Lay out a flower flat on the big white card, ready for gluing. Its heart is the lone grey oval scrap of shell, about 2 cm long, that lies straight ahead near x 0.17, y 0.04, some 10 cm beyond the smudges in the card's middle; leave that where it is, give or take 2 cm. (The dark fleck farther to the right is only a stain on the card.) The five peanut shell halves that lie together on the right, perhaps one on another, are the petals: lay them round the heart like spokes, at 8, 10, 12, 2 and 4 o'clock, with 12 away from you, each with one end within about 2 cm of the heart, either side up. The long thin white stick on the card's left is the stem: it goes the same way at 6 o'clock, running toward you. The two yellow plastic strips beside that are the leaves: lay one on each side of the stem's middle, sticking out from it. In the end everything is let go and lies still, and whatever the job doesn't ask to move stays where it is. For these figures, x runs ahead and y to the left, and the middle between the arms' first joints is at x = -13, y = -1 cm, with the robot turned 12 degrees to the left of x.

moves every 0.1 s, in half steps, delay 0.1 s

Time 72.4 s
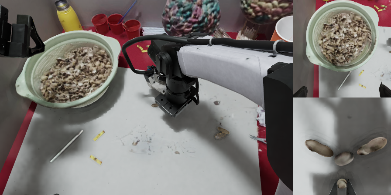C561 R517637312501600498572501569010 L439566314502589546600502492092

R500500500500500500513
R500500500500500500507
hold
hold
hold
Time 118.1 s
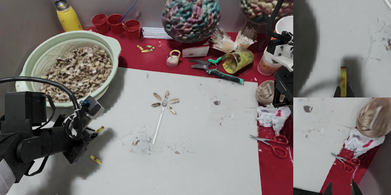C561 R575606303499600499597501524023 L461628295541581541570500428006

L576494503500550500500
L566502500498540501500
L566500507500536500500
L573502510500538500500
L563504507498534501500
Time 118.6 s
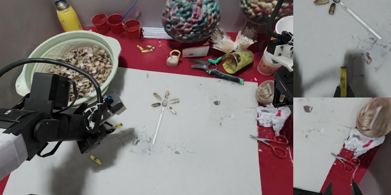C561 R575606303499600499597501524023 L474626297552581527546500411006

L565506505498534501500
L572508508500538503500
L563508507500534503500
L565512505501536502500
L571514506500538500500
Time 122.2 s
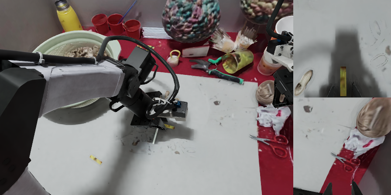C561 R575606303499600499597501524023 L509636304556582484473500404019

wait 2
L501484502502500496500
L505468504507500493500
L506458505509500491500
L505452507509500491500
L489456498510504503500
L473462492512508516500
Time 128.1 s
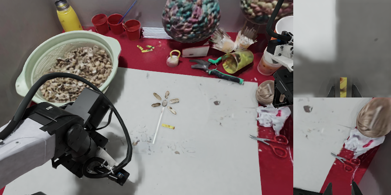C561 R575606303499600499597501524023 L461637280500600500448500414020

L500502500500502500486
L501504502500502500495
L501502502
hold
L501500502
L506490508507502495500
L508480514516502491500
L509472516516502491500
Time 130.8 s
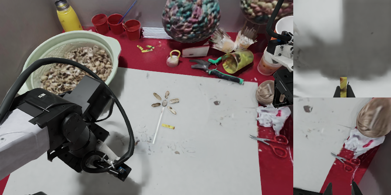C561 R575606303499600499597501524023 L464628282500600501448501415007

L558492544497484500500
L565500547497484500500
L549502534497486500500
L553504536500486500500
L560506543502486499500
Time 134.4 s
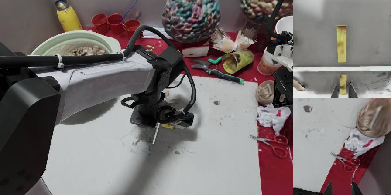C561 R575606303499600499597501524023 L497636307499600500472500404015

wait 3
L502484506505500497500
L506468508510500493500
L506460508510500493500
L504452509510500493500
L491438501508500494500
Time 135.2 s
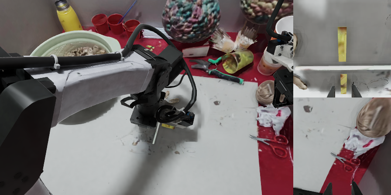C561 R575606303499600499597501524023 L497635307500600501472501404019

L479424495505500497500
L450410481505500497500
L427404476507502495500
L417414473508502494500
L420436466505504497500
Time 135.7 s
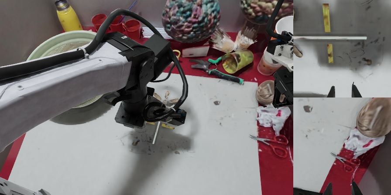C561 R575606303499600499597501524023 L488622302500600501474501404019

L427452466
L451468479
L457472481503506500500
L455476478
L451476476500504503500
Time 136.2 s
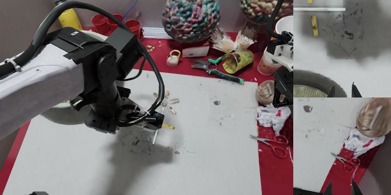C561 R575606303499600499597501524023 L477615296501600502473502404019

L457476481
L465480485
L468484486
L473490490
L475496489
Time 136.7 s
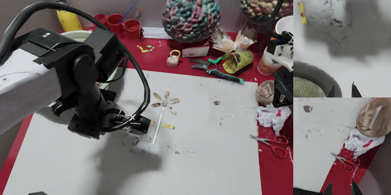C561 R575606303499600499597501524023 L470613293500600501473501404019

L477498489
L476500490501502502500
L477500492
L481496494
L488492496
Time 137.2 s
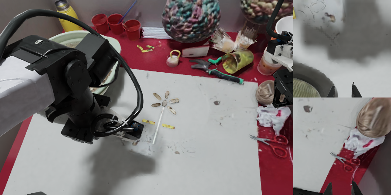C561 R575606303499600499597501524023 L467614291500600499473499404019

L492490499
L492492499
L492492499
L492490499
L492492499
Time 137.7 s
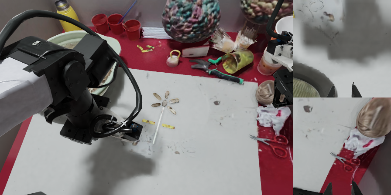C561 R575606303499600499597501524023 L467614291500600500472500404019

L493496500
L496498501
hold
hold
hold
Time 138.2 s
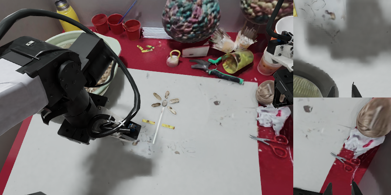C561 R575606303499600499597501524023 L466613291500600501472501404019

hold
hold
hold
hold
hold
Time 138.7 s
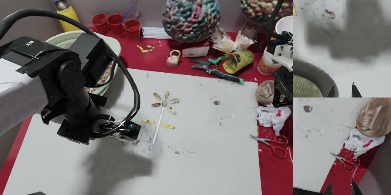C561 R575606303499600499597501524023 L466613291500600501472501404019

hold
hold
hold
hold
hold
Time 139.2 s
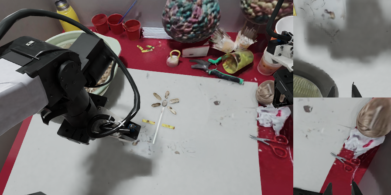C561 R575606303499600499597501524023 L466613291500600501472501404019

hold
hold
hold
hold
hold
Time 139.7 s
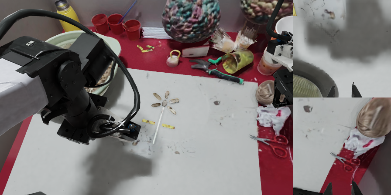C561 R575606303499600499597501524023 L466613291500600501472501404019

done
